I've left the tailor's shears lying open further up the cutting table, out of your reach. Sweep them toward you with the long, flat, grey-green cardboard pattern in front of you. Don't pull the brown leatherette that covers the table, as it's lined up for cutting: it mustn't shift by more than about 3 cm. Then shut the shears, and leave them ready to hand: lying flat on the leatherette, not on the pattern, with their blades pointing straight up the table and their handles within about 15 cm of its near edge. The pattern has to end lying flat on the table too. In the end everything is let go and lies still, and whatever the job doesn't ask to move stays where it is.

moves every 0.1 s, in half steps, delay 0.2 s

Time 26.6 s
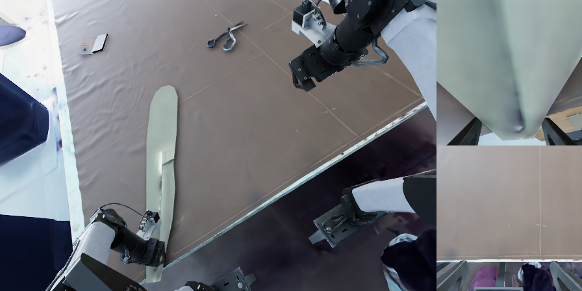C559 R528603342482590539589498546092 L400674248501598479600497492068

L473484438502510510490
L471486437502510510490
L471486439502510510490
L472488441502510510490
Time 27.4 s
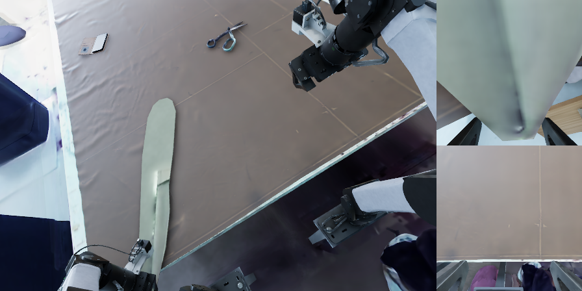C559 R528603342482590539589498546092 L395675228501598480599497490068

L478498466500508509490
L483498475500508509490
L484498477499506508490
L486498483499504508490
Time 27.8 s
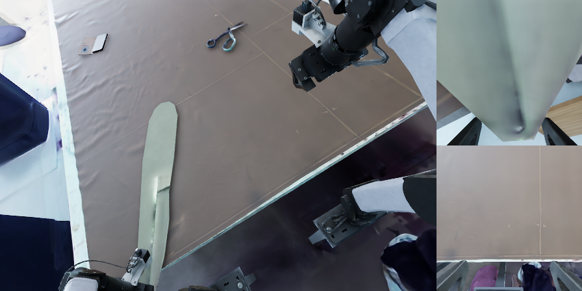C559 R528603342482590539589498546092 L394676223499598481599498487068

L490498484499500508490
L491498485499496508490
L491498487499496508490
L492498488497494507490
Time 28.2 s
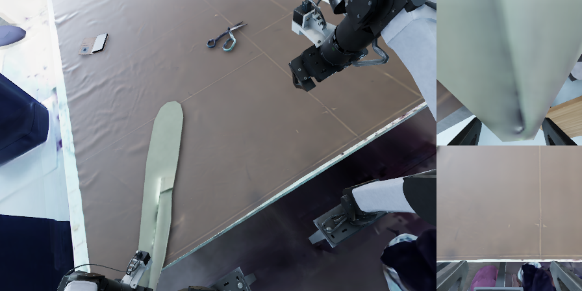C559 R528603342482590539589498546092 L393676222498598482599498483068

L492498488497494507490
L493498486497494507490
L493498486497494507490
L495502491498496505490
L497508497498498505490
L497508497498498505490
L495508496498498505490
L496508494498498505525
L498508495498498505525
L497506497498498505521
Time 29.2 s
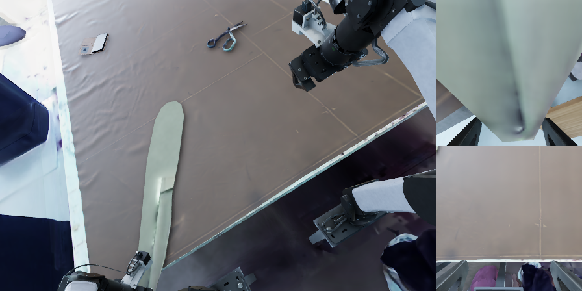C559 R528603342482590539589498546092 L393676222498598482598499483069

L491500496498498505500
L491496496498498505500
L495496496
L497500497504496500500
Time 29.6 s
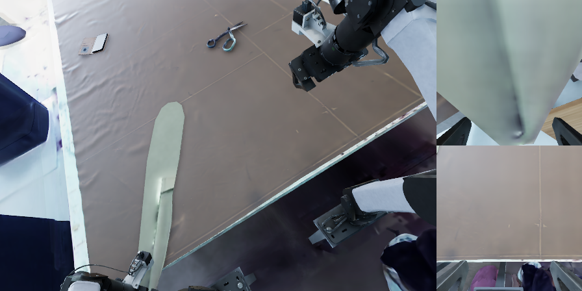C559 R528603342482590539589498546092 L393677222497598482598500483092

L499504497513492499500
L499510497530488496500
L499518502544486496500
L501518512546490495500
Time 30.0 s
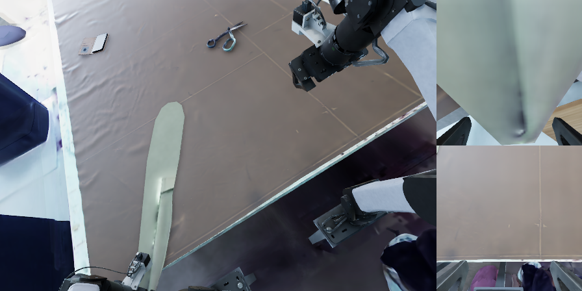C559 R528603342482590539589498546092 L392677221497598483599501486092

L499516522545498498500
L499510526533504500500
L499506526524506500500
L501504522518506499460
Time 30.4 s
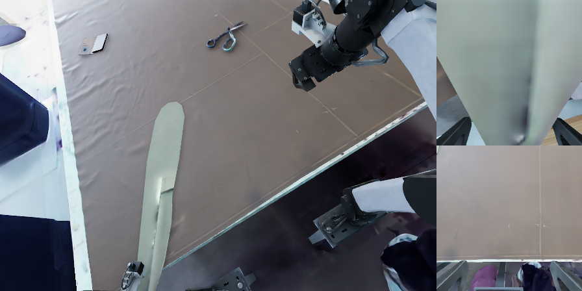C559 R528603342482590539589498546092 L392680218499600498600501496092

L503502519514506498460
L504502515512504499460
L504500515512504499460
L504500515512504499460
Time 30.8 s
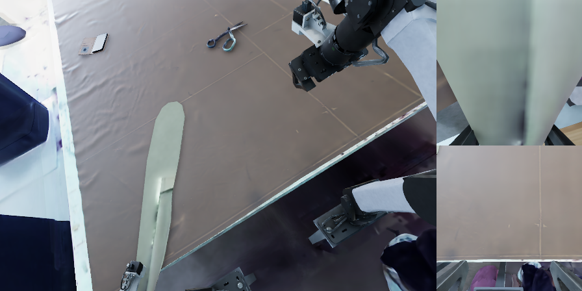C559 R528603342482590539589498546092 L392680219499600502600501496065

L504500515512504499460
L504500515510504498490
L503500512508504497490
L505500509505502498490
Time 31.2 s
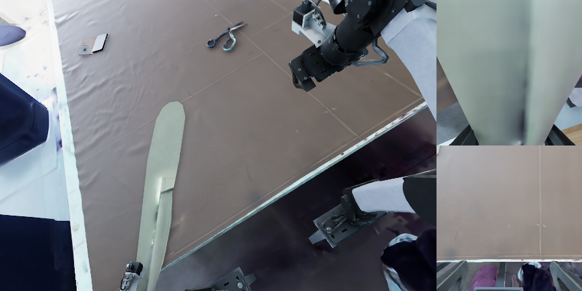C559 R528603342482590539589498546092 L392680220499600504600502495066

L504498506
L503498503
hold
hold
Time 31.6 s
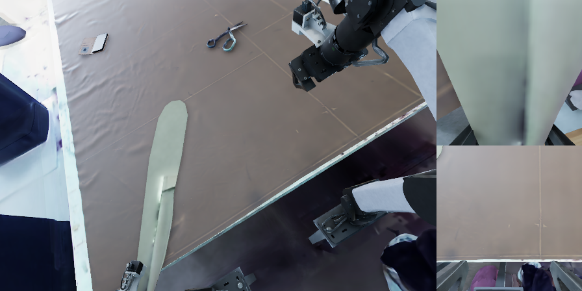C559 R528603342482590539589498546092 L392681221499600507600502494066

hold
hold
hold
L503498499
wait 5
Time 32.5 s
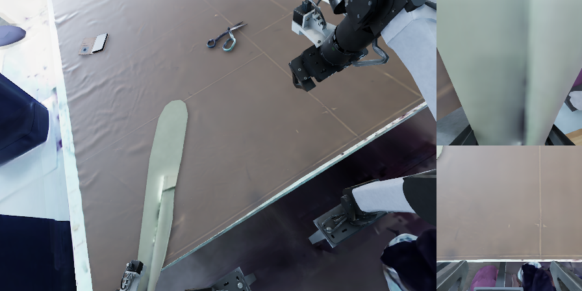C559 R528603342482590539589498546092 L392681222499600508600501494066

L497498497
L497498497
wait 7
L497496497
L497492497
L498480499
L497470501
L499458506
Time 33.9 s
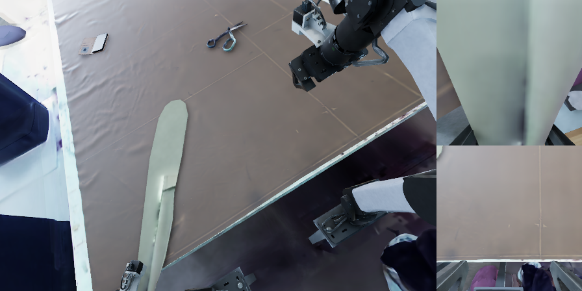C559 R528603342482590539589498546092 L393680222501600508600500494066

L500450511
L505452524503498503490
L508458536
L514470552506494501490
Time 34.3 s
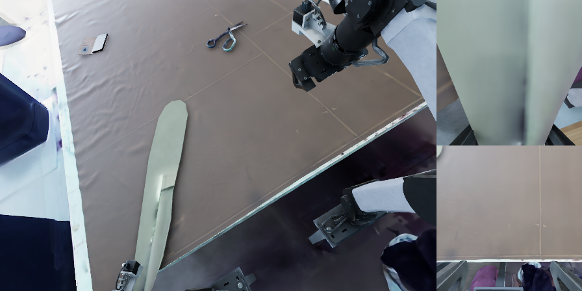C559 R528603342482590539589498546092 L392675222500600507600500494066

L514478561507494499490
L513484567508492501490
L511486568508490501490
L507488571509488504490
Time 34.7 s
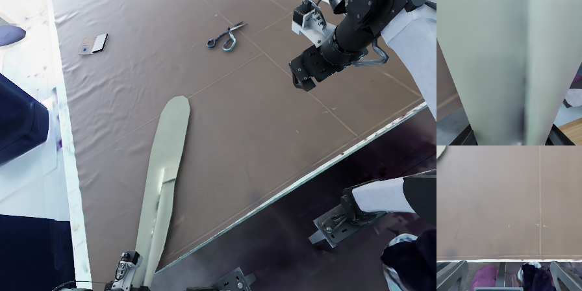C559 R528603342482590539589498546092 L395671228501600506600499493066

L507490571509486504490
L507490573511484505490
L507492573511484505490
L503492567513484506490
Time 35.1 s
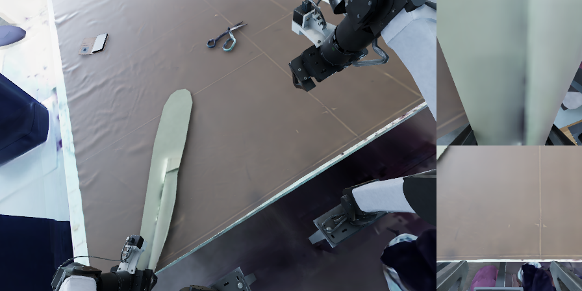C559 R528603342482590539589498546092 L397670238502600506600498494066

L500492564513484506490
L494492552513486506490
L490492546512486508490
L484492535512488508490
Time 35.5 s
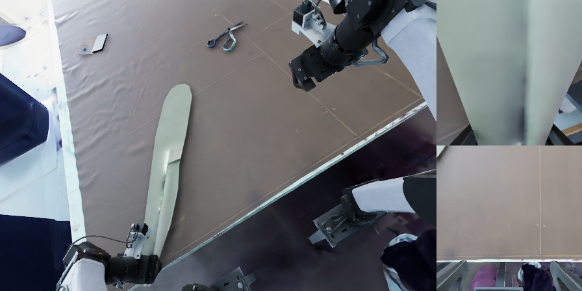C559 R528603342482590539589498546092 L400670246503600507600497496066

L481492527512490508490
L479492523511490509490
L479492523511490509490
L479492523511490509490
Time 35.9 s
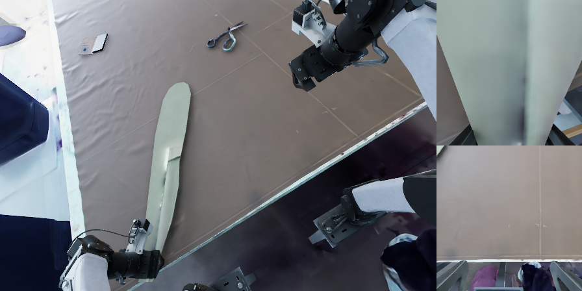C559 R528603342482590539589498546092 L401670248503600507600497498066

L479492523511490509490
L478492521511492509490
L478494519511494509490
L482494516509498509490
L485496513507500508490
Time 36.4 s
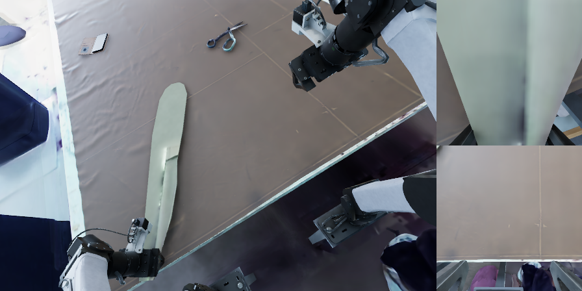C559 R528603342482590539589498546092 L401669249503600508600497501066

L490496508504502506490
L493498506
hold
hold
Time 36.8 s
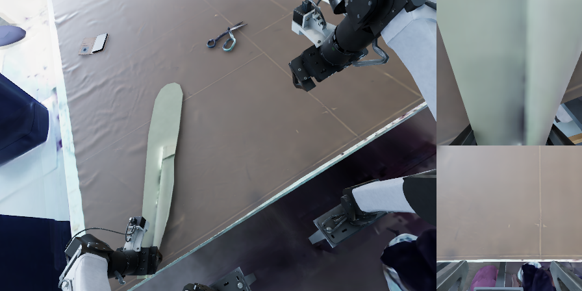C559 R528603342482590539589498546092 L400669250500599511600500503066

hold
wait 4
L505500504
L506500511501502498490
L510498526503500499490
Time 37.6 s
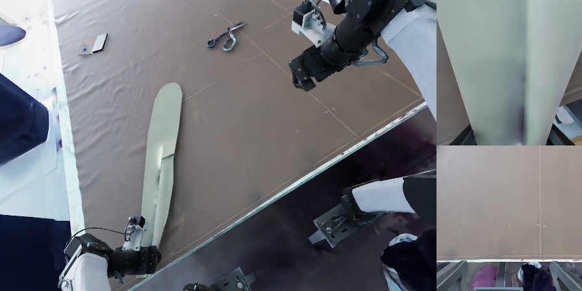C559 R528603342482590539589498546092 L399669251499599512600501503065

L511496538505500498490
L517494556505500498490
L518494567508498497490
L518494576510496498490
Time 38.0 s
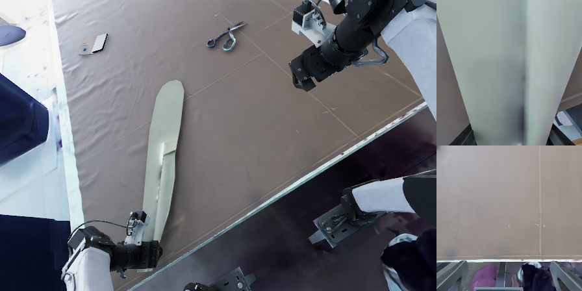C559 R528603342482590539589498546092 L400668255498599513600502502066

L518498576509494495490
L516502577509492495490
L512504580509492495490
L512502586511492496490
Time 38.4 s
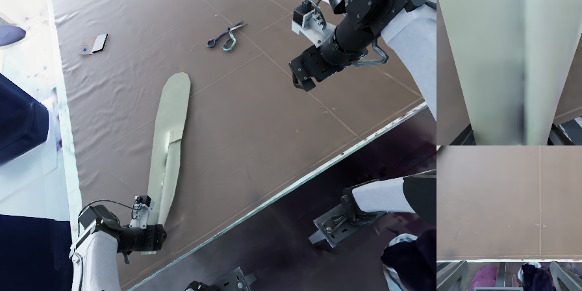C559 R528603342482590539589498546092 L403665267498598518600502500065

L511500593510490498490
L513498607512490499490
L514498616513490499490
L513498622515490500490
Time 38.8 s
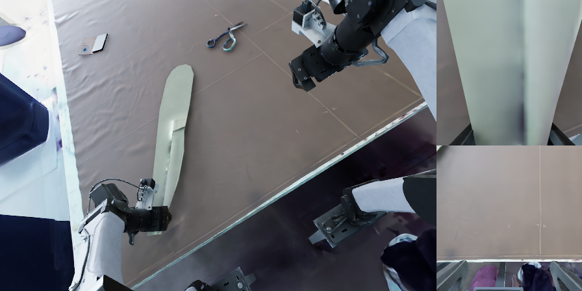C559 R528603342482590539589498546092 L407664281499597522600501500065

L511498626515490500490
L510498629515490500490
L510498634517490501490
L510498634516490503490
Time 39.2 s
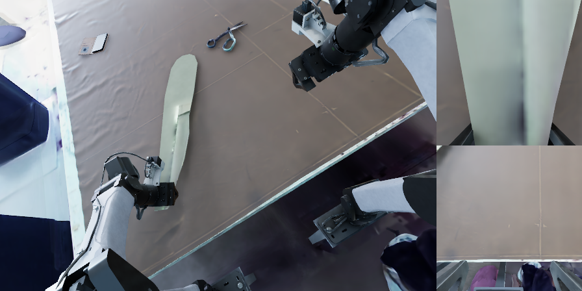C559 R528603342482590539589498546092 L412662299500596528600500501065

L508498633518488504490
L507498635518488504490
L505498636517490506490
L504498638517490506490
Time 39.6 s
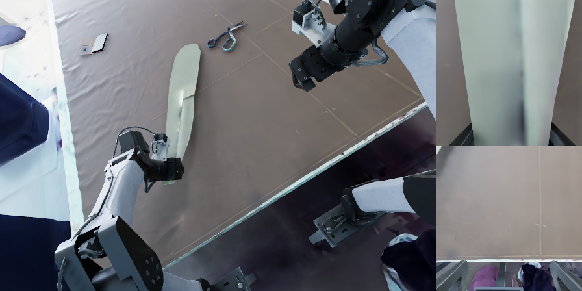C559 R528603342482590539589498546092 L417660319501594535600498502065

L502500637519490506490
L501502634518490508490
L501502634518490508490
L500502632517490510490
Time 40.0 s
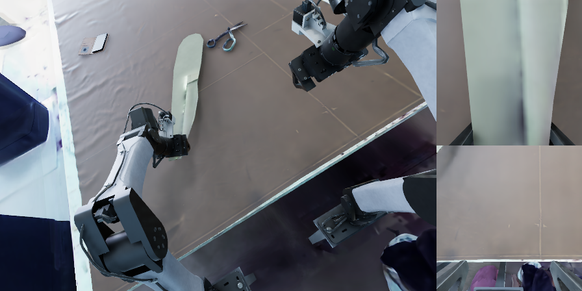C559 R528603342482590539589498546092 L422658340502591542600496503065

L498504626515488511490
L494508605510488511490
L489514587508488512490
L482520554501488512490
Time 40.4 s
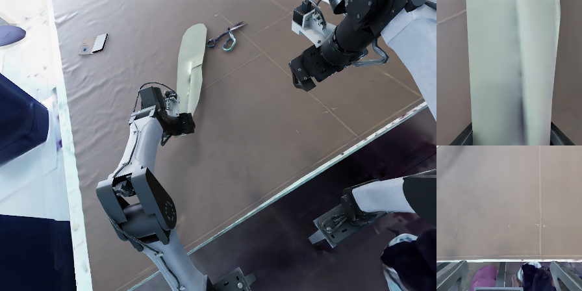C559 R528603342482590539589498546092 L426656360503586551600495503065

L477526536500488511490
L475530517497490512490
L474532510495490511490
L473532506495490511490
